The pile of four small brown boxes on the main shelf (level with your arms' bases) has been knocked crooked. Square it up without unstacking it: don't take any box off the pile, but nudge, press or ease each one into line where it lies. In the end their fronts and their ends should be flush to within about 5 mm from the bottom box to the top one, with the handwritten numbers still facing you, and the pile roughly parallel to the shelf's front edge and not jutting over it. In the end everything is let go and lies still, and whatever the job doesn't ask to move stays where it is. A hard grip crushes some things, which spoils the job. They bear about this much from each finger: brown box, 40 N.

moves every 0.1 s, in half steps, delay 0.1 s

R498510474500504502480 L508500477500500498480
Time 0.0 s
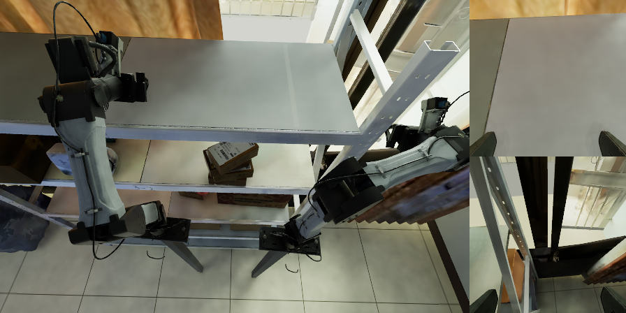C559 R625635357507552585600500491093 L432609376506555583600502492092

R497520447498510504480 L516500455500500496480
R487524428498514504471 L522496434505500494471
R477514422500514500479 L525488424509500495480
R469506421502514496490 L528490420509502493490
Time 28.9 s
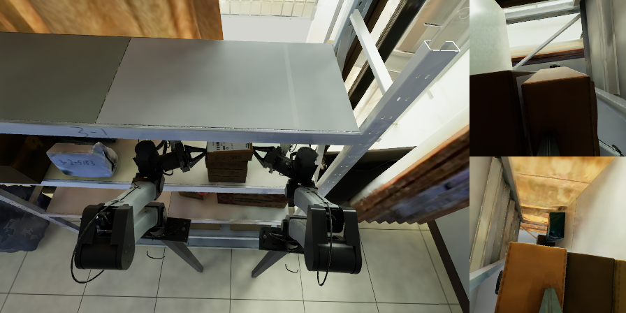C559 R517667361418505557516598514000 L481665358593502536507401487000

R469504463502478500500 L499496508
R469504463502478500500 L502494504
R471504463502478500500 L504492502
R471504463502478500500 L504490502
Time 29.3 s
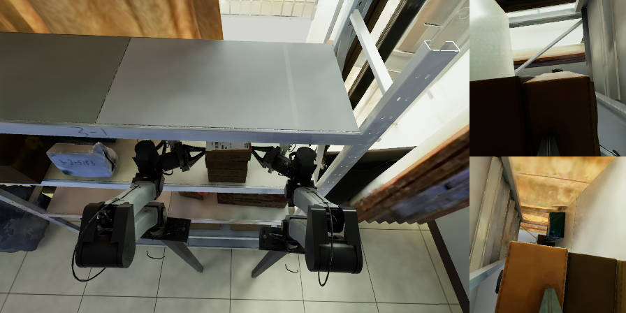C559 R517667361418505557516598514000 L480666359593503537507401490000

R471504463502478500500 L504490502
R471504463502478500500 L504490502
R471504463502478500500 L504490502
R471504463502478500500 L504490500
R468504459502474500500 L502490502
R462506454500472500500 L498492502
R462506454500472500500 L498492502
R466506455502474500500 L502490498
R470506457502474500500 L507490495504504498500
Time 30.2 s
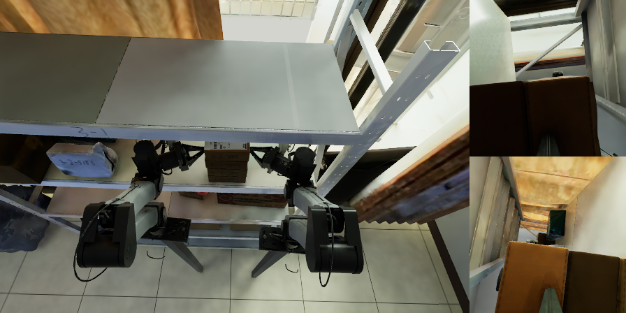C559 R516667360417505555515598514000 L479667360592503539508401490000

R470506459500476500500 L507490495504506498500
R470506459502476500500 L507492495
R472506459502476500500 L507496493
R472506459502476500500 L507494491
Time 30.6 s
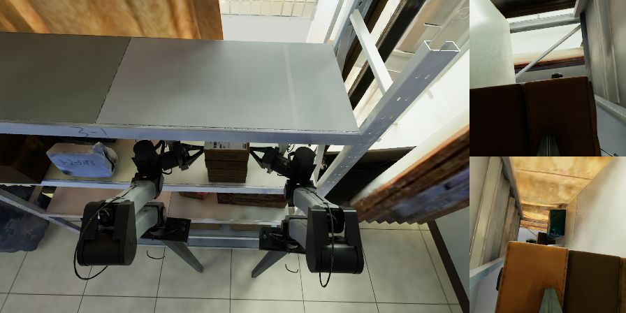C559 R516667360417505555515598514000 L479666360592503540508401489000

R472506459502476500500 L509494491
R472506459502476500500 L509494491
R472506459502476500500 L507494489500506500500
R472506459502476500500 L507496485502506502500
R472506459502476500500 L507494485504506502500
R472506459502476500500 L509490487506506503500
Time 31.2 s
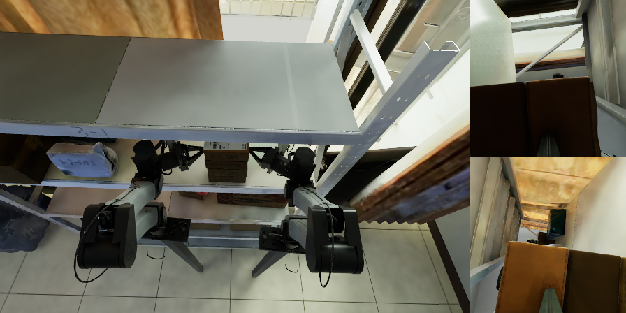C559 R515667360416505555515598514000 L478667360591504540508401491000

R472506461502476500500 L509492489506508501500
R472506461502478500500 L509490489506508501500
R474506461502478500500 L509492489506508501500
R474508461500478500500 L509492489504508500500
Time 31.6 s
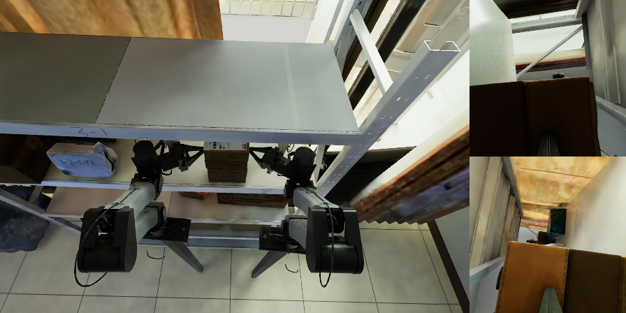C559 R515666360416505554515598514000 L478666360591504541509401490000

R474508461500478500500 L509494489504508500500
R474506461502478500500 L509492489504508500500
R498508482500492500500 L494496503502498500500
R522508500500508500500 L478500518502486500500
R526510504500510498500 L478502518502486500500
R544510518500522498500 L465502529500476500500
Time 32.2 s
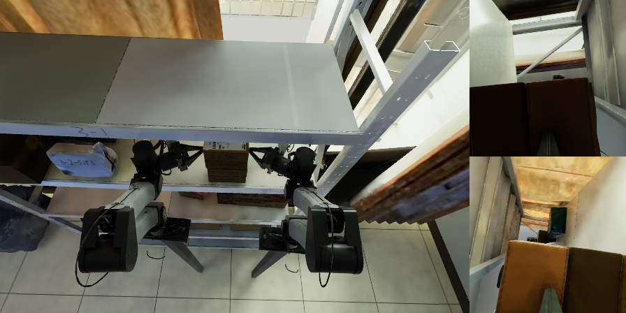C559 R516666359416505554515598514000 L477666361590503543509401489000

R556510525500530498500 L454504538500470500500
R560510528500532498500 L450506541498466500500
R552510525500530498500 L456506536498470500500
R546510520500528498540 L461506530498472500540
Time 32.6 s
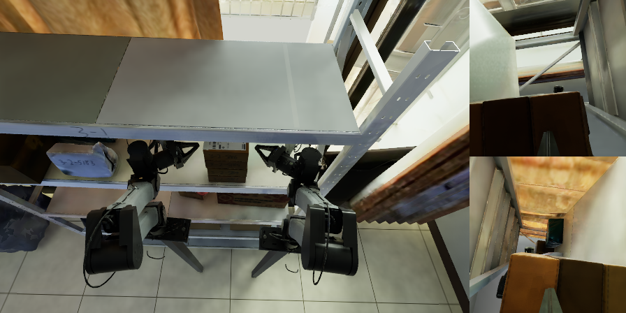C559 R522666362421505562516598513000 L472666364586503551510401489000

R544512518500526498540 L465506527498474500540
R541512516500524498540 L467506525498476500540
R537512512498522498521 L470508521496480500521
R535514511498520498511 L470508519496480500511
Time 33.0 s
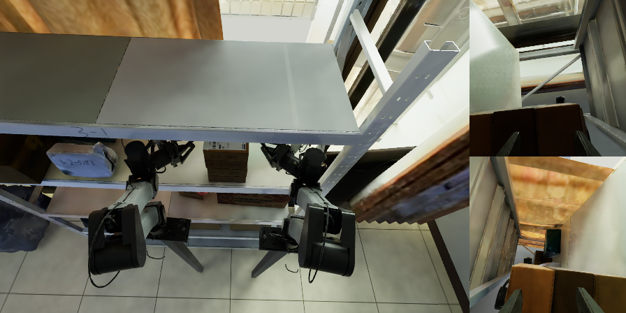C559 R527666365427505568518598512053 L468666367581503558511401490053

R533512509498520498500 L472506519498482500500
R533512509498520498500 L474506520498482500500
R531512509498518498500 L474506518498482500500
R527512509500516498500 L479504514498484500500
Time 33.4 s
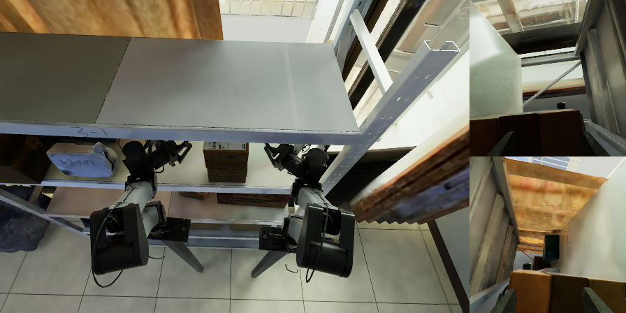C559 R530666366430505572518598510059 L465666369578504562512401491059

R522510506500514498500 L483504512498486500500
R518512504498512498500 L485506511498488500500
R518514504498512498500 L487506511498490500500
R516512503498512498500 L487506511498490500500
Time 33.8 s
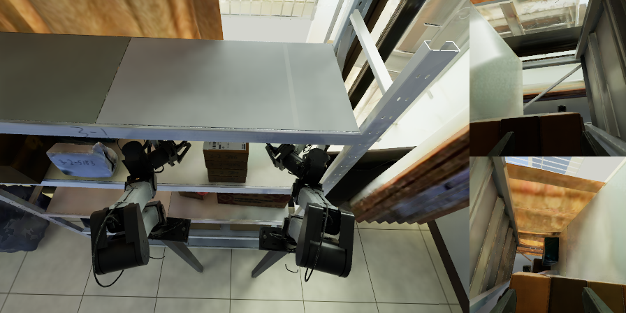C559 R530666366431505572518598510059 L465666369577504563512401491059

R518512504500512498500 L487504509498490500500
R516510503500512498500 L487502509500490500500
R516512503498512498500 L487504509498490500500
R516512503498510498500 L487504509498490500500
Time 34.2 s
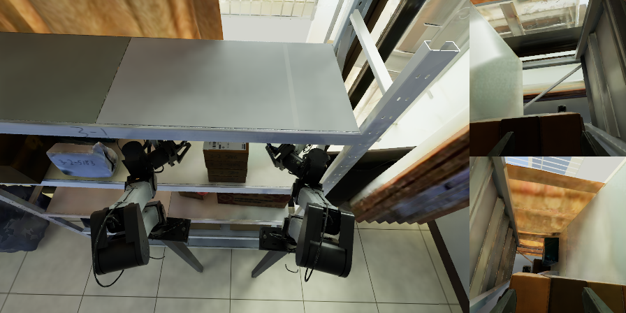C559 R531666367431505573519598510059 L464666370577504563512401491059

R516512502498510498500 L489504509498490500500
R516510502500510498500 L489506509498490500500
R516510503500510498500 L489504509498490500500
R514510503500510498500 L489504509498490500500
R514510503500510498500 L489504509498490500500
R514510501500510498500 L489504509498490500500
R514512501500510498500 L489504509498490500500
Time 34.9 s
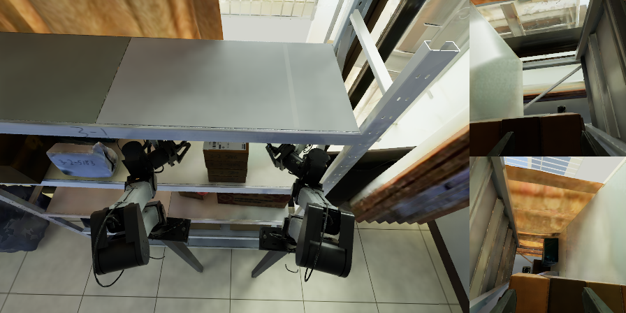C559 R531667367432506573518598510059 L464666370577504564512401492059

R514510501500510498500 L491502507500492500500
R514512501498510498500 L494502503
R514512501498510498500 L496502502
R514512501498510498500
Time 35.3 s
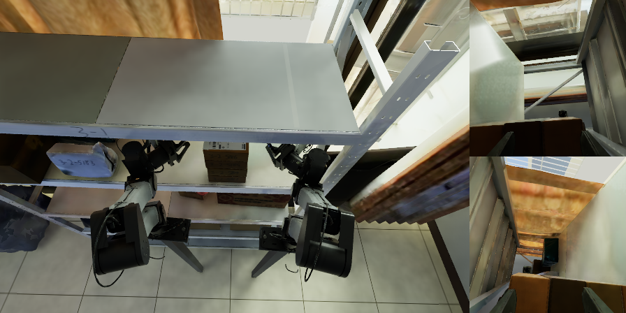C559 R531667367432506573518598510059 L463667371575504566512401493059

R514510501500510498500
R514510501500510498500
R514510501500510498500
R514510501500510498500
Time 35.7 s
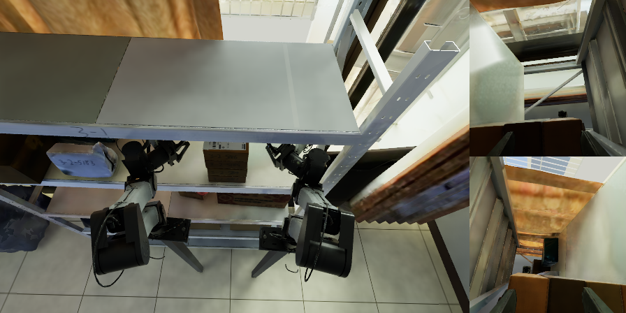C559 R531667367432506573518598509059 L463666371575504567512401492059

R514510501500510498500 L500504498
R514510501500510498500 L500504498
R514510501500510498500
R512510501500508498500
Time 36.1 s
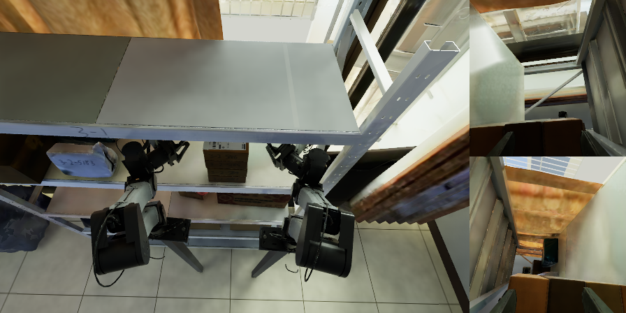C559 R531667367433506574519598509059 L463667371574504567512401492059

R508508501500506498500
R504504500
R504504498
R502504498
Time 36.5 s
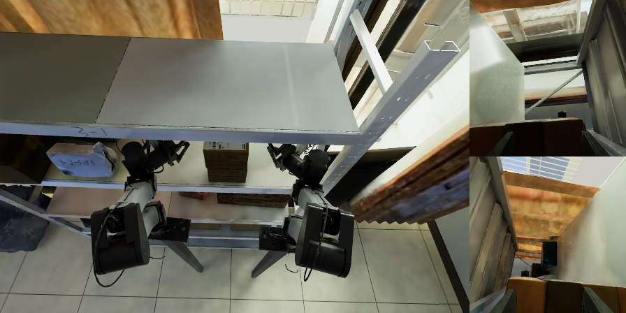C559 R532667367434506575519598509059 L463667371574504567512401493059

R502504498
R502504498
R502504498
R502504498
R500504498
R500504498
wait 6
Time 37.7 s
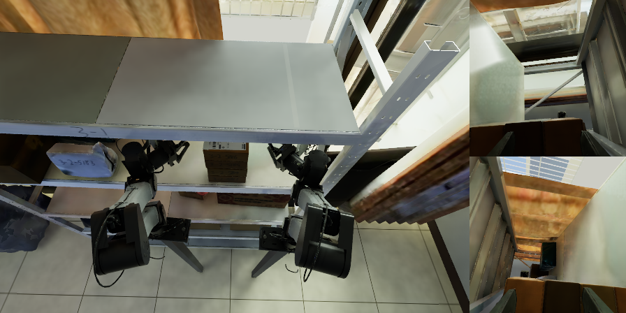C559 R532668367435506576520598509059 L463667371574504567512401493059

hold
hold
hold
hold
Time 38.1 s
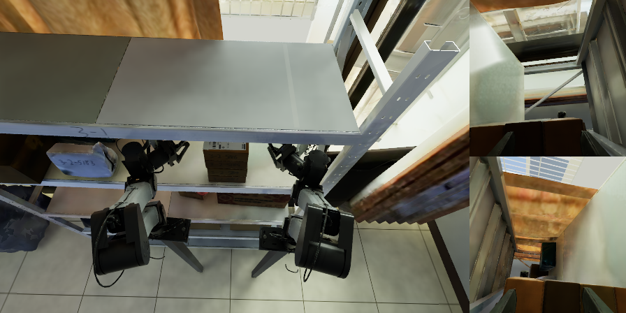C559 R532668367435506576520598509059 L463667371574504567512401493059

done
